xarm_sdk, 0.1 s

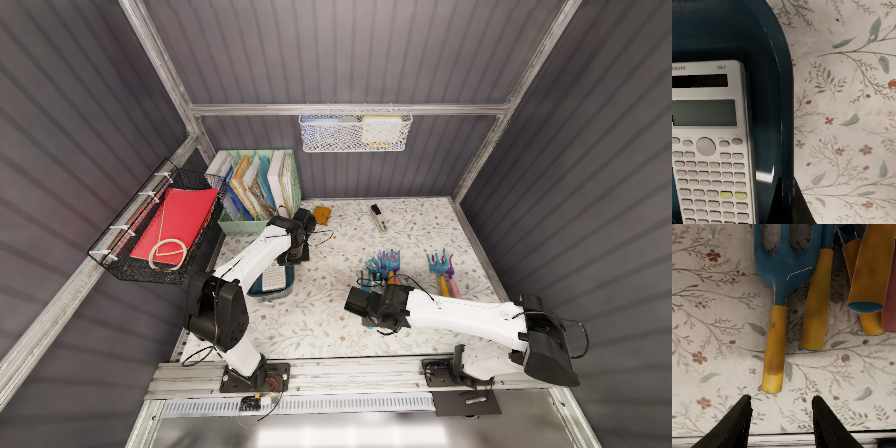R 152 -68 88, 28 -4 -96, -4 -100 3, 43. L 333 211 120, 18 19 -97, 15 -98 -16, 2. Camera -50 59 796, 63 -1 -78, -2 -100 -1
right.set_servo_cartesian([152.1, -67.8, 88.0, 178.4, -16.4, -2.0])
right.set_gripper_position(389)
left.set_servo_cartesian([332.5, 210.7, 120.0, -170.6, -11.9, 7.0])
left.set_gripper_position(17)

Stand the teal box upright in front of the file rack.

right.set_servo_cartesian([156.0, -58.5, 76.2, 179.7, -19.5, -7.1])
right.set_gripper_position(379)
left.set_servo_cartesian([359.6, 277.8, 127.8, -171.4, -14.0, 0.2])
left.set_gripper_position(0)
